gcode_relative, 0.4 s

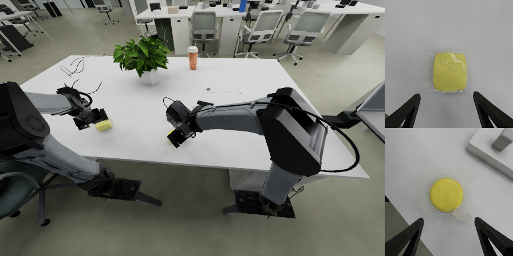R 252 50 73, 29 35 -89, 76 -64 0, 92. L 310 535 77, 36 31 -88, 62 -79 -2, 92. Camera -69 -55 577, 60 8 -80, 9 -100 -3

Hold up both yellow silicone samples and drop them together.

T1 G91 G1 X0.4 Y-1.2 Z0.3 A0.0 B0.1 C-0.1 S92.2
T2 G91 G1 X-0.2 Y-1.7 Z-0.5 A0.0 B-0.1 C-0.1 S91.8
